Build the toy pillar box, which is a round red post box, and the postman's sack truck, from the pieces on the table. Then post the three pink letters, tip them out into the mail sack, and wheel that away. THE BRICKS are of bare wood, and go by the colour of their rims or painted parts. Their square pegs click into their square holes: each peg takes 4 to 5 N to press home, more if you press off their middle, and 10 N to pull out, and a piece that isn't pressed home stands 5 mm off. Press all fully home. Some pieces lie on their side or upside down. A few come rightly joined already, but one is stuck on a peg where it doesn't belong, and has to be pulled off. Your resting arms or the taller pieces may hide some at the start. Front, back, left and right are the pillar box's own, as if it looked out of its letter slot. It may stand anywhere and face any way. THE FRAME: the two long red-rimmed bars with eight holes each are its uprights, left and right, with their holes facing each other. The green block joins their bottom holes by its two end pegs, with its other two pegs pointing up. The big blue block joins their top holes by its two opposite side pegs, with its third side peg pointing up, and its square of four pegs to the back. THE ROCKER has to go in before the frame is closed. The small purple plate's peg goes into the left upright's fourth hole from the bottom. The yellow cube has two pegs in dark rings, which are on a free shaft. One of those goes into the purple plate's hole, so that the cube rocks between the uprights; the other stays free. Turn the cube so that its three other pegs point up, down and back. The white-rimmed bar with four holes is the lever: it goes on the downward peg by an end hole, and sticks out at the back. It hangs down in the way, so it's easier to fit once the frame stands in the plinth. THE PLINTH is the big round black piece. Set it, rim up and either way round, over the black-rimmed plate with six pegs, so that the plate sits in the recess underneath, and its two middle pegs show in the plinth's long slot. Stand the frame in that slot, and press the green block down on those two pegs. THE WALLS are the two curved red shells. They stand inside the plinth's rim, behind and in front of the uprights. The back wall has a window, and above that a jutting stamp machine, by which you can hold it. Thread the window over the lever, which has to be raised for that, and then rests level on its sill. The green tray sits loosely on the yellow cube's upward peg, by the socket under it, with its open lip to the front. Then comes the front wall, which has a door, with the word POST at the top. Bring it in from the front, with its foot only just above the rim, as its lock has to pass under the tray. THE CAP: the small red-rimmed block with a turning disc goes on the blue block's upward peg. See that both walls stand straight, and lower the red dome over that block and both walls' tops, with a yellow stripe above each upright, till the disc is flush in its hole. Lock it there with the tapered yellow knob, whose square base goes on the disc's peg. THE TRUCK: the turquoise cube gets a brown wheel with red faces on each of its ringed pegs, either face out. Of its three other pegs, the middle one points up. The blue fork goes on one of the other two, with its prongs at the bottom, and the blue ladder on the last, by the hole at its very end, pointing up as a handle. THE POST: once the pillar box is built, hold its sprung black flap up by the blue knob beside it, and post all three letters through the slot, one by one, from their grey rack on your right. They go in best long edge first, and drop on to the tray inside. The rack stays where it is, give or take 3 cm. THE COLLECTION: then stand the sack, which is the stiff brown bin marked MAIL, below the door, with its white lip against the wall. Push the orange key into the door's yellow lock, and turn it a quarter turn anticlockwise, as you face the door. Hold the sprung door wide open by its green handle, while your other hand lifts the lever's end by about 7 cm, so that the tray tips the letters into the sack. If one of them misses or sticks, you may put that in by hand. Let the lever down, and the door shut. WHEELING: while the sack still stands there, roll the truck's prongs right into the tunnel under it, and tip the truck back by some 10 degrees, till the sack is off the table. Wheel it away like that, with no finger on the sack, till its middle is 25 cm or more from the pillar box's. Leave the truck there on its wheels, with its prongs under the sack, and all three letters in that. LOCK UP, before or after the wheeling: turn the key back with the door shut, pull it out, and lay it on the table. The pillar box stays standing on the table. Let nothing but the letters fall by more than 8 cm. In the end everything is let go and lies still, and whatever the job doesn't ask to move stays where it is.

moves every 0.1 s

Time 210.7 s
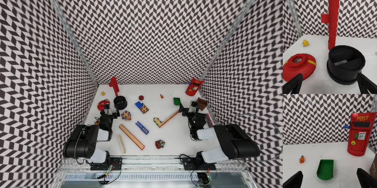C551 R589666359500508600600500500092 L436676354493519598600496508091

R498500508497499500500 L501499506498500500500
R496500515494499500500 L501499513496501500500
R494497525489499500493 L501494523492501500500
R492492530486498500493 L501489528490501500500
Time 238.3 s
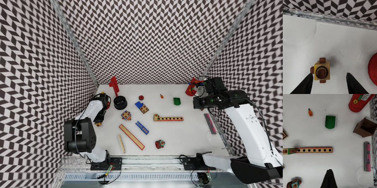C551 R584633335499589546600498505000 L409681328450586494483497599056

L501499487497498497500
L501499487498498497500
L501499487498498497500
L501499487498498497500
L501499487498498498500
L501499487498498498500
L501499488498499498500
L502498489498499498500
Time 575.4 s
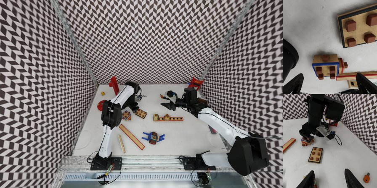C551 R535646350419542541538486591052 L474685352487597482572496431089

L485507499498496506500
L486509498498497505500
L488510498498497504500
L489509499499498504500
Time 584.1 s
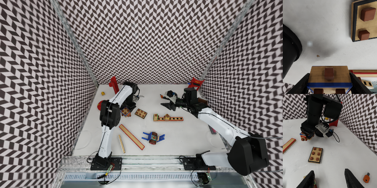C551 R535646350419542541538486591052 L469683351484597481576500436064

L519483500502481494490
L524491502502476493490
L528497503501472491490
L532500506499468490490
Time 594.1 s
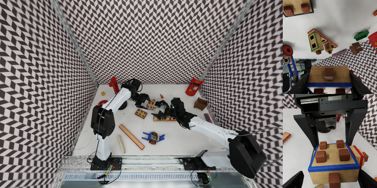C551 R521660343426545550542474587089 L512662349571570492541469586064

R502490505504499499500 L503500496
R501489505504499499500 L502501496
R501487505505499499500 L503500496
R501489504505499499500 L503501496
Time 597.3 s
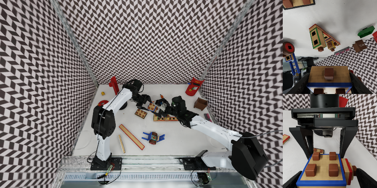C551 R520655344425543551541469586089 L515662345571569488544470585064

R500504495 L495501507
R500508496498501498500 L493502509501497502490
R501509496497501498500 L494502508501497502490
R501509496497501498500 L495502508501497501490
R501509496497501498500 L495502508501497501490
R501509496497501498500 L495502508501497501490
R501509496497501498500 L495502508501497501490
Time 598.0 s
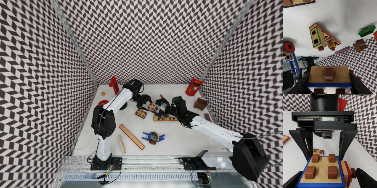C551 R520654344425542551541468586089 L515662345571569487544471585064

R501509496497501498500 L495502508501497501490
R501509496497501498500 L495502508501497501490
R501508496497500499500 L495501507
R501507497 L497501505
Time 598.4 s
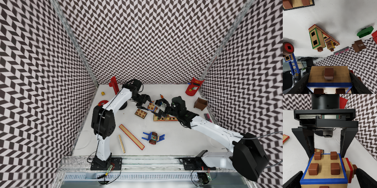C551 R520654343426543552541468585089 L514662346571569489543470585064

R501507497 L498502503
R501507497 L499501502
R501507497 L499501502
R501507497 L499501502
R501507497 L499501502
R501506497 L499501502
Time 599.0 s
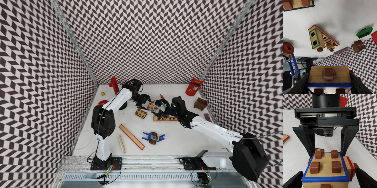C551 R520655343426544551541469586089 L514662346571569489543470585064

R501505498 L499501502
R500502499 L499501502
hold
hold
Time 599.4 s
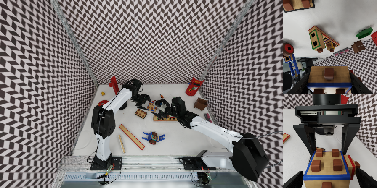C551 R521656343426544551541469586089 L514662347571570489542470585064

hold
hold
hold
R500500499500500500460
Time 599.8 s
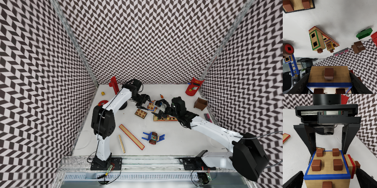C551 R521656343426544551541470586080 L514662347571570489542470586064

R500500499500500500460
R499501499500500500460
R500500501500501500460
R500500501501501500460
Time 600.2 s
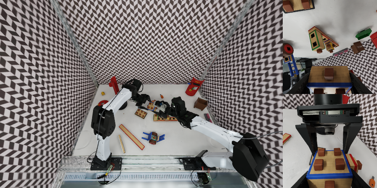C551 R520656342426545550541470586064 L514662347571570490542470586064

R500500501501501500460
hold
hold
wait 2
L501500499500501500522
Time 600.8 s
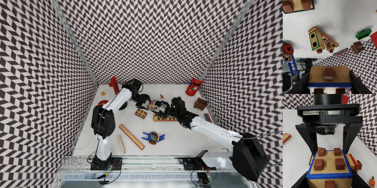C551 R520656342426544551541470586064 L514662347571570490542470586065

L501499499500501500522
L501499499500501500520
R500497501
R499496501 L501502498
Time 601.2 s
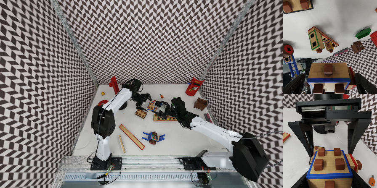C551 R521657342427545551542470586064 L514662347571570490543469585085

R499496501 L501502498
R499496501 L500502498
R499497501 L500502498
R499496501 L501502498
R499496501 L501502498
R499497501 L500502498
R499497501 L500502498
R499496501 L501502498
R499496501 L501502498
R499496501 L501502498
R499496501 L501502498
R499497501 L500502498
R499497501 L500502498
R499496501 L501502498
R499497501 L501502498
R499497501 L500502498
R499496501 L500502499
R499496501 L500502498
R499497501 L501502498
R499497501 L501502498
R499497501 L500502498
R499497501 L500502499
R499496501 L500502498
R499497501 L501502498
R499497501 L500502498
R499497501 L500502498
R504500505498502499490 L497499500
R508503510495505498490 L494496502500499500500
R513505515491509497490 L491493502
R517508519487511496490 L489492503
R525515524481516495490 L487489502
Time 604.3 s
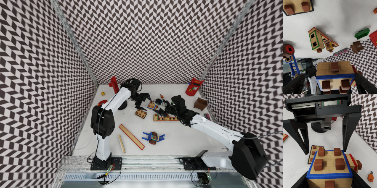C551 R523656345430549552546475585064 L512660348571570491542468585085

R532521526476519493490 L486486501
R541525525472523491490 L486486499500500500500
R543526519470524491490 L487485500502502500500
R546525512469525491490 L495489499506505500500
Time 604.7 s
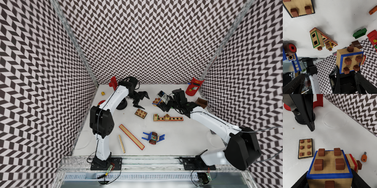C551 R533658355445565553563490577064 L508657349571570492543467584085

R548526507468525490490 L503493498509508500500
R550525501468526490490 L508498499513510501500
R552523496468526490490 L511499502517511502500
R554521489468526490490 L516499505523514502500
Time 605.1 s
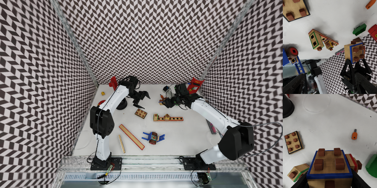C551 R547661360463581546580502560064 L510656349570571492550459576085

R555519485468527489490 L520499507528516502500
R555516479468527489490 L523498510534519502500
R555513474467527489490 L525498511538521502500
R554510469468526489490 L528496512540522502500
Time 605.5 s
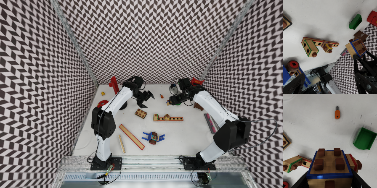C551 R562661359480593532593507536064 L517656350568573499563441550085

R552508466469525489490 L529495513542522502500
R546507463471522489490 L531492514543522502500
R541506463472519490490 L531489514544521502500
R536510463475516491490 L532485514545520502500
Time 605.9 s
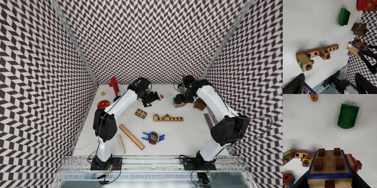C551 R573660354492598517599505515064 L526656351568573508571432516085

R533514463478514492490 L533482512546520502500
R526521464482510494490 L534482512547519502500
R520527467485506495490 L536483512547519501500
R515528470489503496490 L537496512548517501500
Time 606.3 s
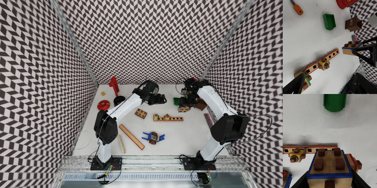C551 R580665347498600503600502504064 L536654351569569520572436473085

R512521476494502497490 L539507512548516500500
R510513482498501498490 L538515509549515500500
R510510485 L539514507550515498500
R509511487 L536511502552513497500
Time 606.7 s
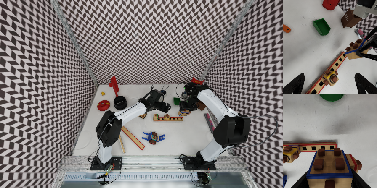C551 R582671342499600501600501503064 L547665349572561532563460434085

R508512488497501499490 L534509498553512496500
R507511490497501499490 L527506493550510496500
R506510491497500499490 L522500492548508495500
R506509490497500499490 L515497492543505494500
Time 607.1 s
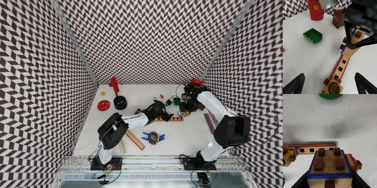C551 R582675342499600501600501502064 L554672342578546542551492414085

R506508490496500499490 L510497491538503494500
R506507489496500498490 L506495491532501494500
R506506489496500498490 L503493491528500495500
R506506488495500498490 L501491492524499495500
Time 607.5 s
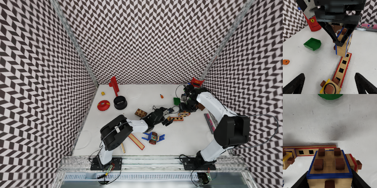C551 R582676342499600502600501502064 L555674337581533549546516413085

R506504488495500499490 L499493492521499495500
R506503489495500499490 L498495493518498495500
R506503488495500499490 L497497493515498496500
R506503488495500499490 L497498493513498496500
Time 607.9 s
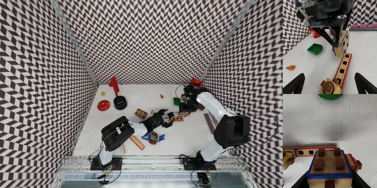C551 R582676342499600502600501502064 L555673334582525552545527415085

R506503488495500499490 L497498494511498497500
R506503488495500498490 L497499495509498497500
R505503488495500498490 L497500495508498497500
R505502488495500499490 L497501495507498497500
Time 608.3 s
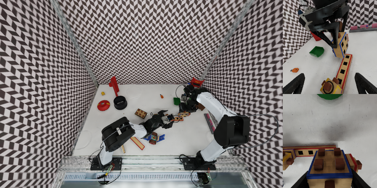C551 R583676342499600502600501502064 L554672332582520553545534418085

R505502488495500499490 L497502495506498497500
R504502488495500499490 L497503496505498497500
R504502488495500499490 L497503496504498498500
R504502488495500499490 L498503497503498498500
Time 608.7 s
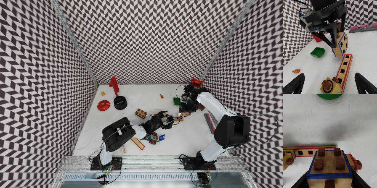C551 R583676342499600502600501502064 L554672331582518554545537419085

R504502488495500499490 L498503498502498498500
R504502488495500499490 L498502499502498498500
R504502488495500499490 L498503499501498498500
R503502490496500499490 L498503499501498498500
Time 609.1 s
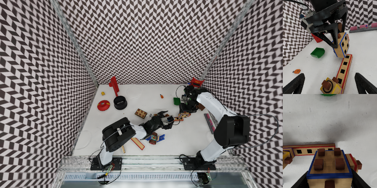C551 R583677341499600500600501502064 L554672331583517554545538419085

R502501493 L498503499501498498500
R501500496 L498503499501498498500
R501499498 L498503499501498498500
R501499498 L498503499501498498500
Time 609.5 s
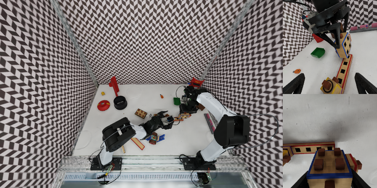C551 R583677340500600498600501501064 L553672331582517554545538419085

R501499498 L499503499501498498500
R501499498 L499502499
R501498499
R501499499
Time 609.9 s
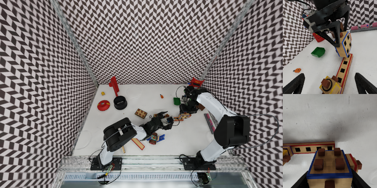C551 R583677340500600498600501501064 L553673331582516555546538420085

R501498499
hold
hold
hold
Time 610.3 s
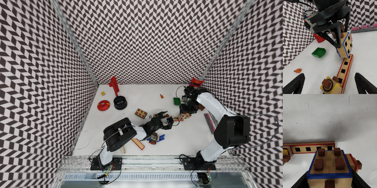C551 R583677339500600498600500501064 L553673331582515556547538420085

hold
hold
hold
hold
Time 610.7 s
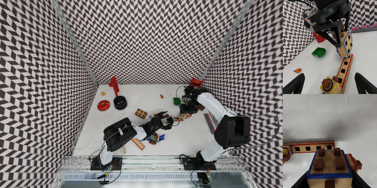C551 R584677339500600498600500502064 L553673331582515556547538420085

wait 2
R500501501
R500501500
R499503500
R499505501500499500490
R499508501
R498510502
R498510503501499500490
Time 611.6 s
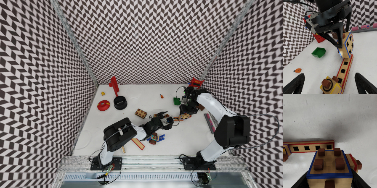C551 R584678338500600497600500502064 L553673331582515556547538420085

R498509504
R499508505
R498508505502499501490
R498508504
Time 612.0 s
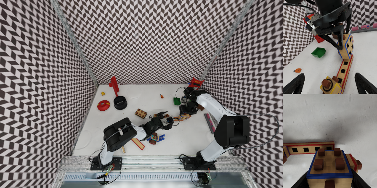C551 R584680339500600498600500503064 L553673331582515556547538420085

R498507504
R498505504
R498504504
R498504503
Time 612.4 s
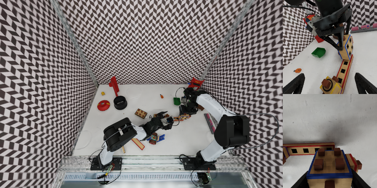C551 R584680339500600498600500503064 L553673331582515556547538420085

R498504502
R498504502
R498504502
R498503503
R498503503
R498503502
R498503502
R498503502
R498503502
R498502502
R498503502
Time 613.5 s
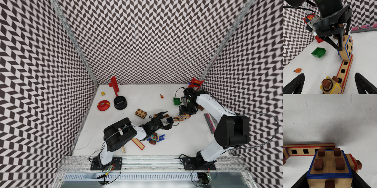C551 R584681339500600499600500503064 L553673331582515556547538420085

R499503501
R499502501
R499502501
R498502501
R498502501
R498502501
R499502501
R499502501
R499502501
R498502501
R498502501
R499501500
hold
R498501500
R498502500
R498503500
R498503500
R498503500
R498503500
R498503500
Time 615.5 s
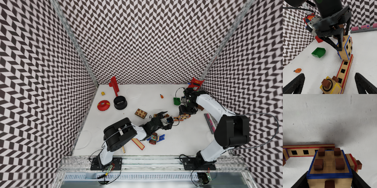C551 R584681340500600499600500503064 L553673331582515556547538420085

R498503500
R498502500
R498502500
R498502500
R498502500
R498502500
R498502500
R499502500
R499502500
hold
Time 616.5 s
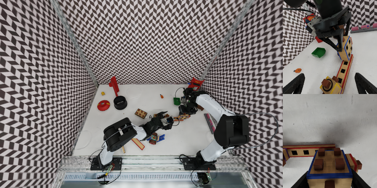C551 R583681340500600499600500504064 L553673331582515556547538420085

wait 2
R500501500
R501500500
R501500500
R501501500500501500490
R502502500
R502502500499502500490
R502502500
R502502500
R502501500
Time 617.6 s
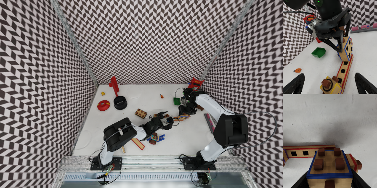C551 R583682340500600498600500503064 L553673331582515556547538420085

R502500500
R502499500
R502499500
R502499500
R502499500
R502499500
R502499500
hold
R501500500
R500501500
R500502500
R500503500
R500503500499500500490
R500504500
R500503500
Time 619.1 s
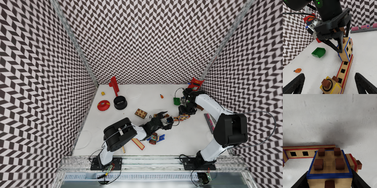C551 R583683340500600498600500503064 L553673331582515556547538420085

R500502500
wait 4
R500502501
R500502501
R500503501
R500502501
R500502501
hold
hold
hold
R501505499
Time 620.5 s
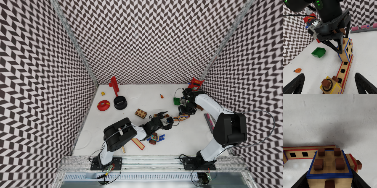C551 R583683340500600497600500503064 L553673331582515556547538420085

R501509498
R501511496
R501512494498499500490
R502509495
